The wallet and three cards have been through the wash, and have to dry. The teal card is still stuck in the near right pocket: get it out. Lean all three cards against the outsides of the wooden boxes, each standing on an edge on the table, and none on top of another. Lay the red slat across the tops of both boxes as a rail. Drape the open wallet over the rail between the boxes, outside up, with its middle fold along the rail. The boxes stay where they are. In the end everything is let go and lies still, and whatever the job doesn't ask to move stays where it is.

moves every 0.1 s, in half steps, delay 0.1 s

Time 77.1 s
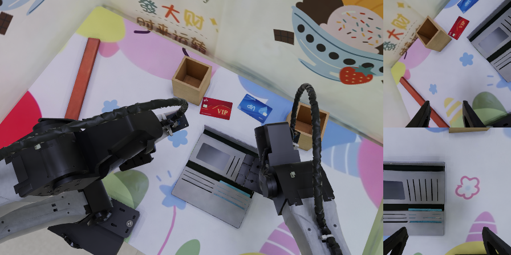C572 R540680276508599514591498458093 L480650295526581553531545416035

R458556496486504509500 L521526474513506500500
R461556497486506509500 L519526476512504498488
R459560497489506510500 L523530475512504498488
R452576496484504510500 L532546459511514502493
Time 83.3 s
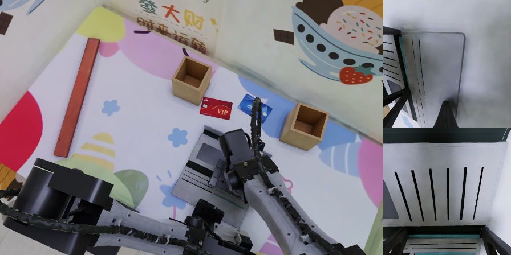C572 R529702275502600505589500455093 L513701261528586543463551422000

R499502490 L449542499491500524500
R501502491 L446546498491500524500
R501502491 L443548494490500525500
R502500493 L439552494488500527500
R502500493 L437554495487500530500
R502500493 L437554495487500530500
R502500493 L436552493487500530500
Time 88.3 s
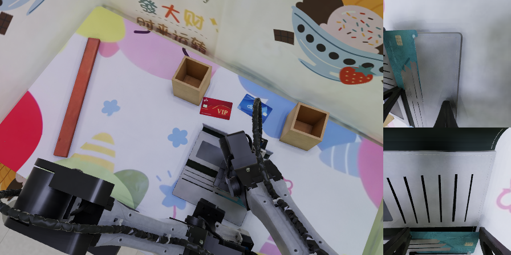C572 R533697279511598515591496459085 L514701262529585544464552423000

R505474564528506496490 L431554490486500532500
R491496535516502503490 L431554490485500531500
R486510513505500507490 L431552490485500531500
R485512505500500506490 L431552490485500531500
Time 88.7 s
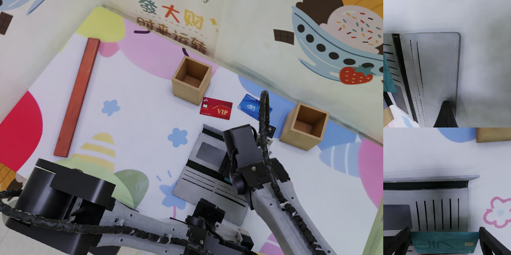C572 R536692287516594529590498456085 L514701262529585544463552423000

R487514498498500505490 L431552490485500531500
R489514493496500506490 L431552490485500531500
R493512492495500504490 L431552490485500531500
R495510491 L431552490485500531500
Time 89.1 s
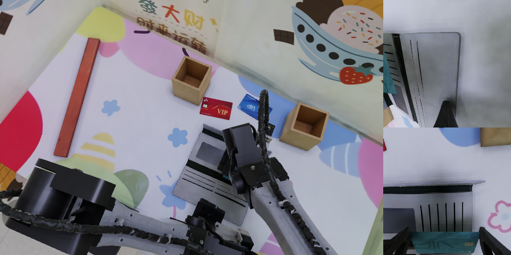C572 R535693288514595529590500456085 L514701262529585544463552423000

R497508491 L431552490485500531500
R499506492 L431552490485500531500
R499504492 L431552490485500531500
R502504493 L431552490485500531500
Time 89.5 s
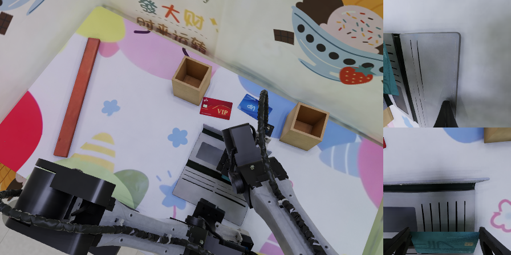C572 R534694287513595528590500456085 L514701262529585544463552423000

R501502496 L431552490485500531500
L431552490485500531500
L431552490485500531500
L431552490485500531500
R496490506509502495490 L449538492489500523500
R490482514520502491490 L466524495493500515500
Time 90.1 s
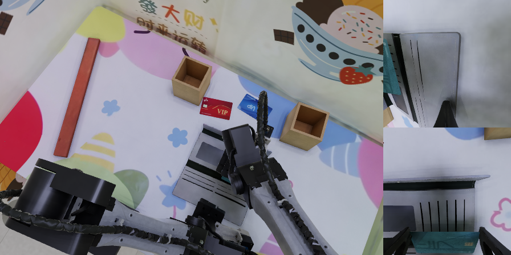C572 R533694287514595528590499457085 L514701262529585544463552423000

R471470531533502484490 L482510498496500508500
R458458551545504478490 L500498500500500500500
R446448570552506478490 L493486492
R443448579552508480490 L488476483
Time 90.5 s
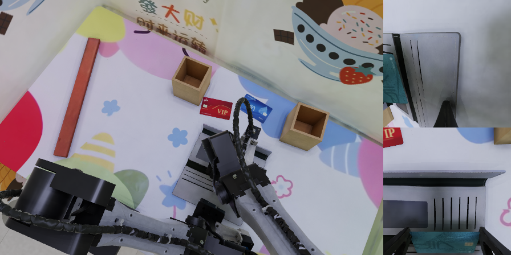C572 R526692289520589540592497460085 L514701262528586544463552423000

R452452580547510484490 L485470480
R451454583548510485490 L479466465502496495500
R447454584548510485490 L473466454507494489500
R442454584546510486490 L466470451512492487500
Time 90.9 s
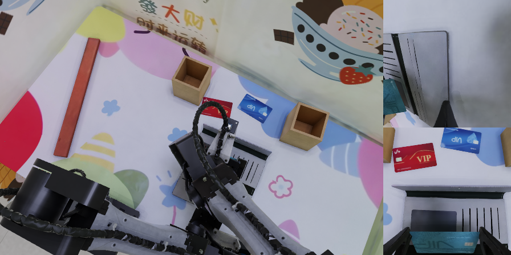C572 R517689297528579554591496459085 L511698255528586543460552424000

R439454585548508485490 L462470452518488485500
R440452584548508485490 L463470456520484485500
R443454579546506486490 L465476461522482484500
R444456581549506487490 L473484488519482487500
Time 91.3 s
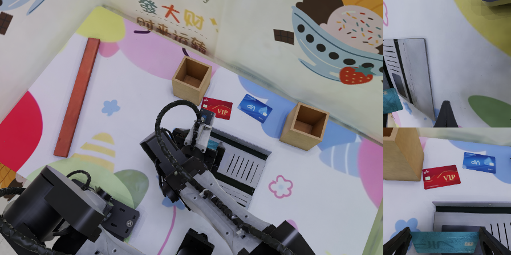C572 R506688308533567567591495459085 L507695243533581548463558427000

R442456584550506487490 L481488511514484491500
R452458576546504486490 L491488522510488492500
R451458578550504485490 L496490520508490493500
R452456582555502481490 L500490517507494495500
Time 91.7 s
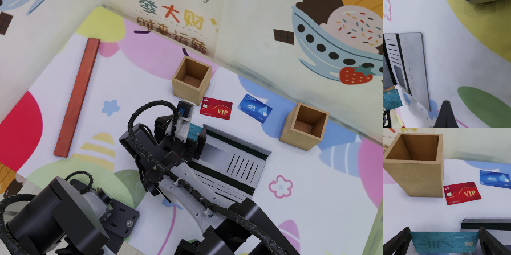C572 R498687317537552577591497459085 L504694242533579552467561428000

R458462593554502483490 L499492515507496495500
R470466591548502485490 L500494513505496496500
R484460582539504491490 L501496508
R494464568531504498490 L500498506
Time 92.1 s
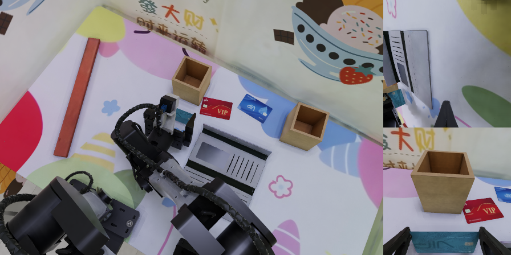C572 R491689327538534586592495461085 L504693243533577554470563429000

R506472555523506500490
R509478537518506502490
R508490529513506502490
R507492527511504502490
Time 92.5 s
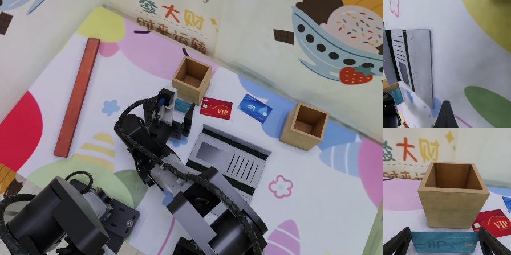C572 R492688332539529588592497461085 L504693244533577555471564429000

R507494527511504500490
R509492525509504501490
R506492523509504501490
R506496523507504502490
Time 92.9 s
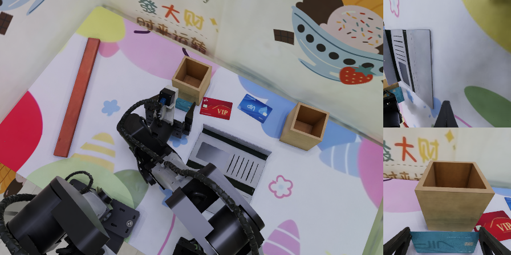C572 R492690334539527588592497460085 L504693244533577555471564429000

R505496521507504502490
R507500519507504502490
R508504518504504501490
R508504516
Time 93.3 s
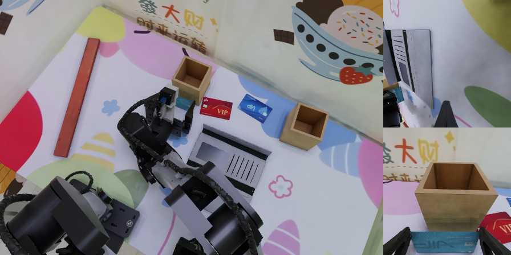C572 R492690335539526588591499460085 L504693244533577555471564429000

R508504516
R506504513
R508502512
R508502512
R508504512
R506502511
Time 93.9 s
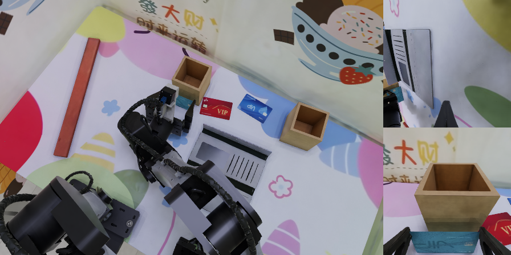C572 R493690336540525588591500459085 L504693244533577555470564429000

R505502507
R503504503
hold
hold
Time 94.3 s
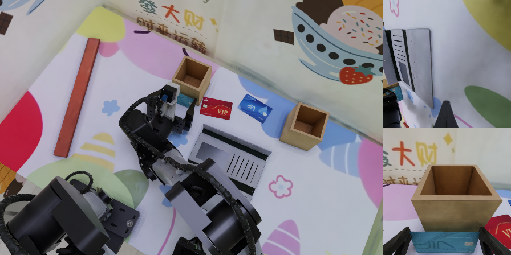C572 R493690337541525588591500458085 L504693244533577555470564429000

hold
hold
R499502498500498500514
R499502498500498500510
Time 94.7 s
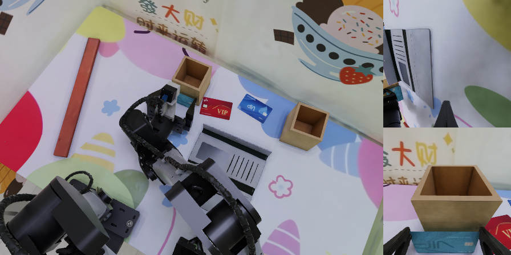C572 R493690337541525588591500458086 L504693244533577555470564429000

R499502498500498500507
R499496498
R497492499
R499490498
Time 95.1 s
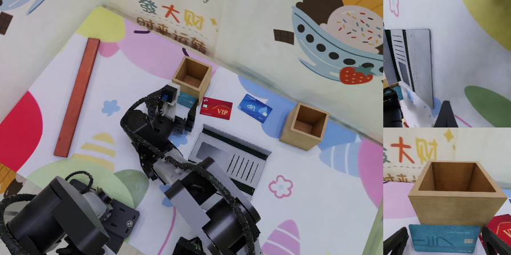C572 R494692337540525588591498459093 L504693244533577555470564429000

R495480491
R490470482
R486456477
R484442474
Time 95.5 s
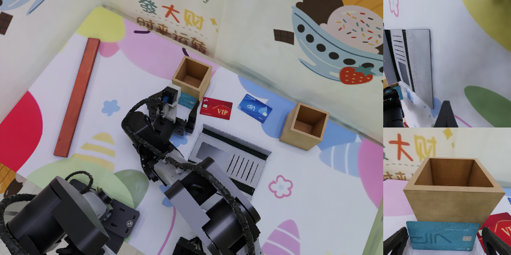C572 R494693335540526588591496459093 L504693244533577555470564429000

R482428472506502504500
R486422473508504506500
R498430475498508511500
R509438476489512517500
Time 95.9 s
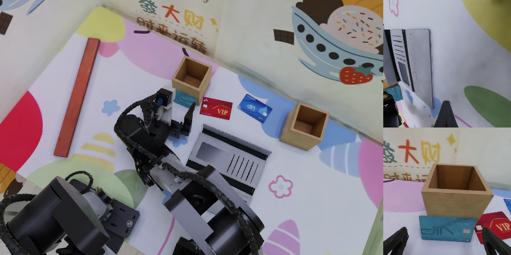C572 R491686331540528587591496460093 L504693244533577555470564429000

R517442475477518525500
R517438477471520531500
R522444473468522536500
R534454469464524538500
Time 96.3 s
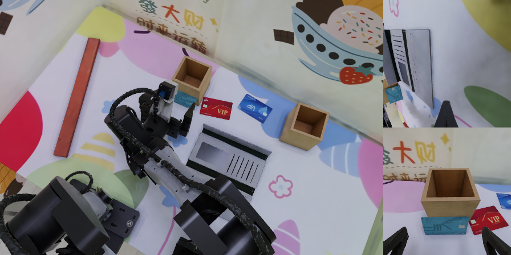C572 R491680330540542581589503454093 L504693244533577555470564429000

R543468466463526538500
R543470464463528540500
R540468463468528543496
R536462464471530544500
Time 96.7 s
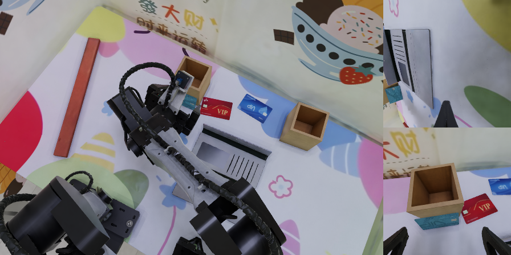C572 R497679328540563567581509443092 L504693244533577555470564429000

R536460469475532545495
R532458472478532546500
R533462474482534545500
R533466474482534545500
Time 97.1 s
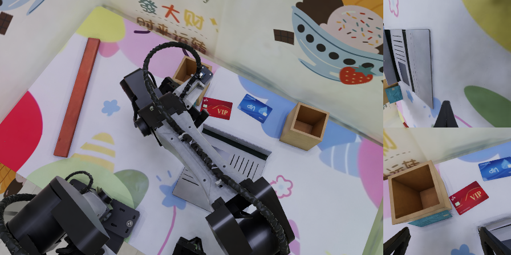C572 R502678327535578553569517429087 L504693244533577555470564429000

R532464476484536544500
R531462479486538545500
R529464481485540543494
R528468482487540543494
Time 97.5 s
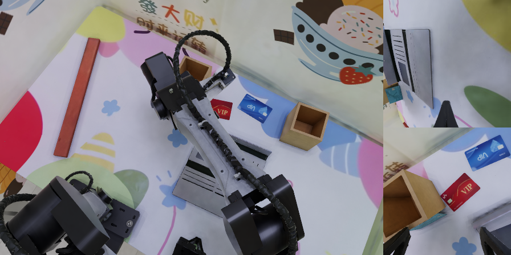C572 R508678326525589538548523415084 L504693244533577555470564429000

R526472484487540541495
R526482484484540539500
R527488486482542538500
R526494489481542536500
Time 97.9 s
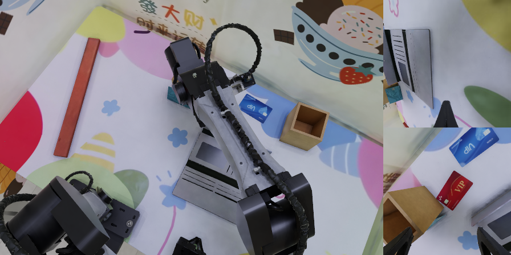C572 R513676327513594530526526407081 L504693244533577555470564429000

R523508488476542536500
R521522486474540535500
R519530487472540535500
R518530490470538536500
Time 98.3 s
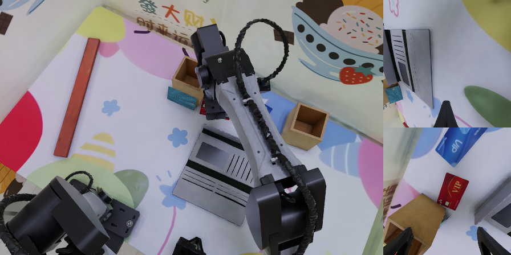C572 R518679328501598519503519402081 L504693244533577555470564429000

R513528494473538537500
R511528494473538537500
R504530492476528529500
R497528492479518520500
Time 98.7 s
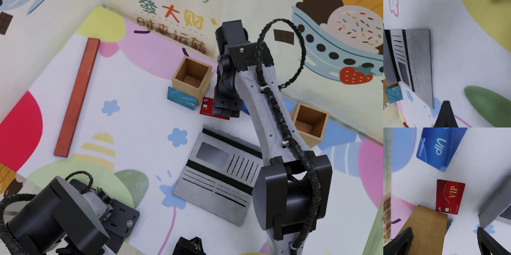C572 R521685330488599511484509402081 L504693244533577555470564429000

R494522494485512512500
R494516494487508506500
R497512492489506506500
R502510495491506503500
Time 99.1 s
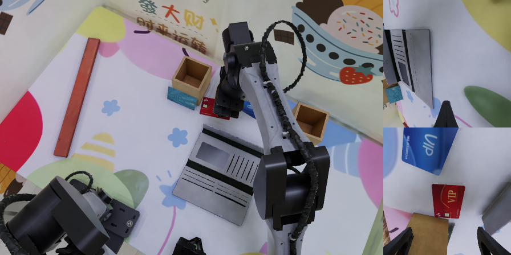C572 R520689331484598508482505402081 L504693244533577555470564429000

R504510494491506503500
R506512498491506503500
R503508497492506503500
R502504495492506501500
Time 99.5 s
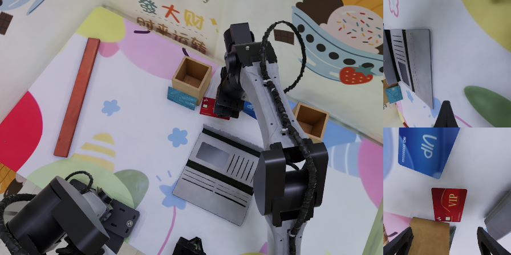C572 R521691331483598506481503402081 L504693244533577555470564429000

R501498491494504500500
R501496491494504500500
R500496489494504500500
R500496489494504500500
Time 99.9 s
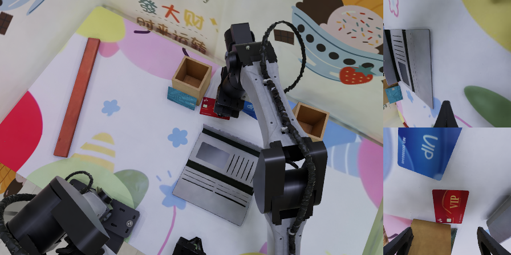C572 R521692332483598507480503402081 L504693244533577555470564429000

R500498489494504500500
R501498491494502500500
R502502493
R501502496
